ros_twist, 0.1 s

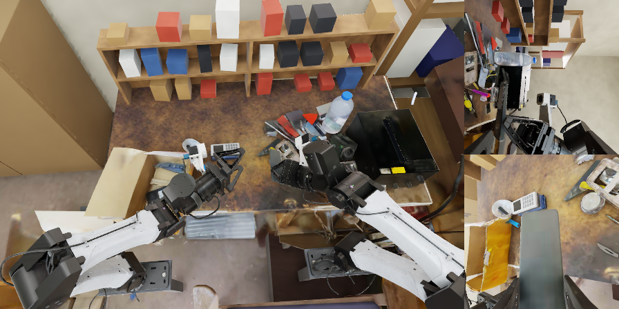R 236 -136 185, 51 49 -70, -6 -80 -60, 45. L 242 -18 259, 59 -80 -4, 2 -3 100, 93. Camera -86 19 914, 47 -3 -88, -7 -100 -1

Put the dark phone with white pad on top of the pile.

right_twist: {linear: {x: -0.007, y: -0.005, z: 0.067}, angular: {x: 0.67, y: 0.04, z: -0.13}}
right_gripper: {position: 0.033}
left_twist: {linear: {x: 0.000, y: 0.000, z: 0.000}, angular: {x: 0.00, y: 0.00, z: 0.00}}
left_gripper: {position: 0.094}
